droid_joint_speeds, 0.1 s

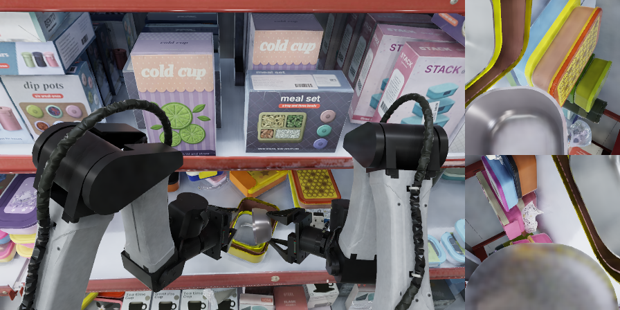R joints -4 141 26 79 -52 81, 331 -120 134, 55 75 -36, -49 -6 -87, 67. L joints -36 125 28 69 6 -103, 325 -27 171, 65 -60 -47, 52 -10 85, 47. Camera -84 -9 757, 73 -3 -68, -2 -100 1

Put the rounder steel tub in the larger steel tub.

[0.01, 0.05, 0.00, 0.08, 0.01, 0.03, 0.41, 0.00, 0.00, 0.00, 0.00, 0.00, 0.00, 0.51]
